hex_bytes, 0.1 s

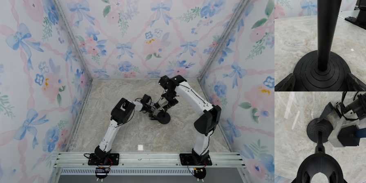R 216 696 433, 3 100 -1, -49 3 87, 35. L 198 856 443, 89 27 -36, -37 -1 -93, 85. Camera 883, 0 78 63, 100 0 0

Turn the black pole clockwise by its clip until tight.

7EB80C80E7C4829850FFF800800800800800800147
